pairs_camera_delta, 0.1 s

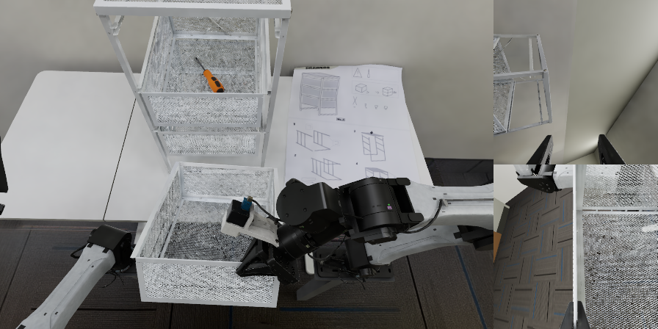R -5 182 510, -75 57 34, 3 -49 87, 3. L -314 -39 335, 28 -95 15, -9 -19 -98, 45. Camera 828, 2 -50 -87

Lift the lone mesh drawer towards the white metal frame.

R: position x=-17 y=+15 z=+21 rotation rx=-3.1 ry=+2.1 rz=-0.8 grip=-3 | L: position x=+0 y=+0 z=+0 grip=+1
